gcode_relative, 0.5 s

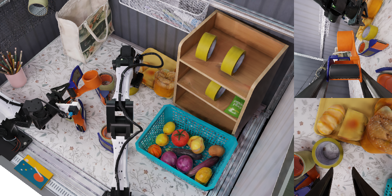R 485 -32 95, 39 6 -92, 17 -98 1, 43. L 246 126 183, 100 -3 -1, -2 -27 -96, 60. Camera -249 -593 1248, 49 33 -81, 55 -83 -1

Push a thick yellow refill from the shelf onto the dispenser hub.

T1 G91 G1 X23.3 Y8.3 Z-33.7 A1.0 B-1.8 C0.0 S42.7
T2 G91 G1 X0.0 Y0.0 Z0.0 A0.0 B0.0 C0.0 S19.1
